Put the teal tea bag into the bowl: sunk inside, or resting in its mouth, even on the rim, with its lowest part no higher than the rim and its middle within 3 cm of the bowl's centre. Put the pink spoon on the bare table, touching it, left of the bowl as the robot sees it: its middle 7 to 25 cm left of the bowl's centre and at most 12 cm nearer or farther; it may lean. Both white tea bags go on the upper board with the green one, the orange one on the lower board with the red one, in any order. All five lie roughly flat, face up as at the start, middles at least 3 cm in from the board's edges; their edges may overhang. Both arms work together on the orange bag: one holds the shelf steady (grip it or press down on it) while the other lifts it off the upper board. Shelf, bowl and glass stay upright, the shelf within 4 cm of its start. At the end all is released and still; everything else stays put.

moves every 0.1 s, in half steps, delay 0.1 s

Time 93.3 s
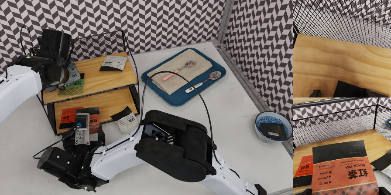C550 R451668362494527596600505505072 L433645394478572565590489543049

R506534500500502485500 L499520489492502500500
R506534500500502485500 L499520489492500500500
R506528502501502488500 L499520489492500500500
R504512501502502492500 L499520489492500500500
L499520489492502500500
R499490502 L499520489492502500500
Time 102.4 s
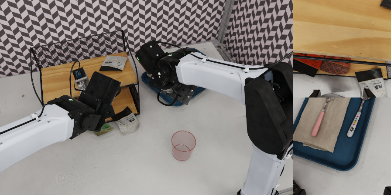C550 R520653394522580556585512449088 L459654370476568570592493538049

R509508548484508504500 L542470528532494498500
R503514563484510506500 L548478530534494499500
R507510550486510504500 L544470529532494496500
R500514546489508503500 L546470527532494498500
R484516541489506501500 L548470530532494498500
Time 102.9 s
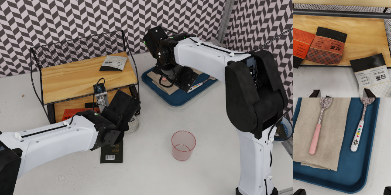C550 R523657407524584548580511441088 L466667369473567569594501535049

R471522552491506502500 L554478531530494498500
R477520537491506502500 L549466534530494496500
R482520528491504502500 L550456537531494494500
R483512524491504502500 L551444541534494491500
R482508528493504502500 L553442542534494491500
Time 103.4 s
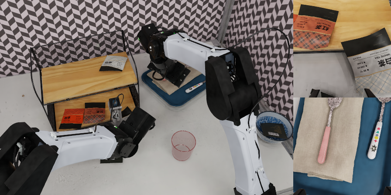C550 R518663418525586544578509439088 L472680367469567568594511532049

R485510523493504502500 L548444538532496490500
R492510512492504500500 L541440538530494490500
R497502503492504500500 L534428541530494488500
R497498503494502500500 L534424543530494488500
R498496501 L533426538530494488500
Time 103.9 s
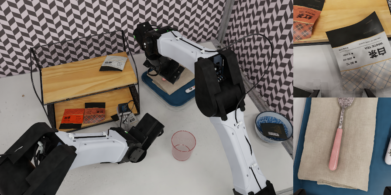C550 R515667424525587543578508437088 L476686367468566568594514531049

R497496503 L535430537530494488500
R496498505 L535432537528496487500
R497498503496502501500 L535432537528496487500
R497498503 L536438535526496489500
L534438534524496488500
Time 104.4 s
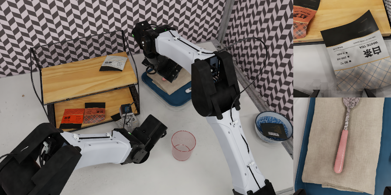C550 R514668427525587543577508437088 L478687367468565569594514531049

R501494496 L531438531524496488500
R502494492 L525438530522498487500
R502492492 L524438527522498487500
R502492492 L525438528522498487500
R502492492 L524438527522498487500
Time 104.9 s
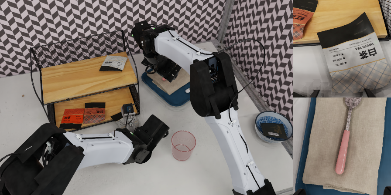C550 R513668427525587542577508437088 L479687368467564570594514531049

R502492494 L524440527522498487500
R501496496 L518442526520496489500
L511450520515496492500
R501502498 L505460512510498494500
R501502498 L501472504505498497500
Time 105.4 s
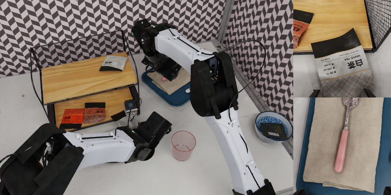C550 R514667426525588541577508436088 L482682371470560574594508532049

L499480502
L498492499
hold
L497504497
L497504497
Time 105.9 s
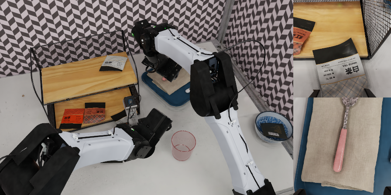C550 R514668426525588540577507436088 L483679372470558575594506533049

L499504498
L499504498
hold
hold
hold
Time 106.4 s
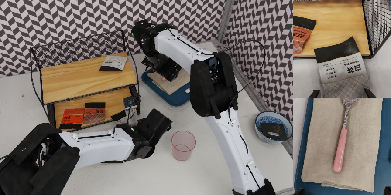C550 R514668426525588540577507436088 L482679371469559575594507533049

R506506516502496501495 L495504509504490495540
R512512532502494501495 L489508516506478493540
R527524545502494501494 L489516524506470493526
R537534552498494499494 L485536523502470501500
R538538556498494499494 L477566514493476510500
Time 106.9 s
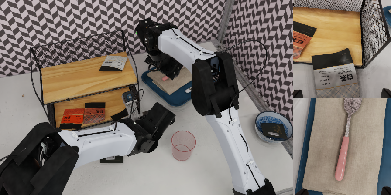C550 R517669430525588541577508437081 L484675375468557576591498541090

R533532559500494500494 L469580506485482517500
R517520542500492500494 L468568502486486515500
R506518537504494501494 L476558506490492512500
R501518534508496502494 L481552507495496509500
R498516531508496502494 L485550508496498507500
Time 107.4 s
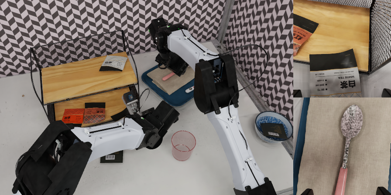C550 R525675439525588541577508436071 L483680377460558571588501548091

R496522524506496502494 L482558505495498509500
R494526515502496501494 L480560505493498510500
R495528509502498501494 L479560502493498510500
R499530502498498499494 L479556500493498510500
R501532496496498499494 L484548500493498510500
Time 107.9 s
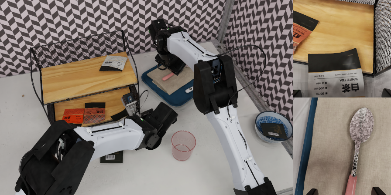C550 R524677442524586544577511437060 L482683378460558570587501549091

R502526494494498498494 L486544498493500509500
R504526495494498498494 L486544498493500509500
R504522495494498498494 L486544498493500509500
R504522495494498498494 L486544498493500509500
R502520494494498498494 L486540498493500509500
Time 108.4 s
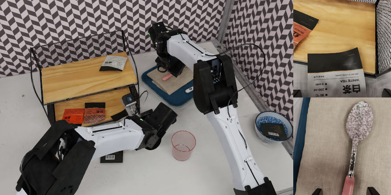C550 R524680441524587543577510437049 L482685379459558570587502549091

R501520496496498499494 L488526497496500507500
R501518496497498497494 L495510496
R501518496497498497494 L495510496
R499512498496498499494 L495510496
R499512498496498499494 L495510495
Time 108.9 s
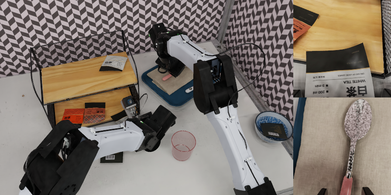C550 R524681441524587542577509437038 L481687379458558570587504550091

R499510498498498499495 L495510495
L495510495
R499496502 L495510495
R499494502 L497508495
R499494502 L497508495
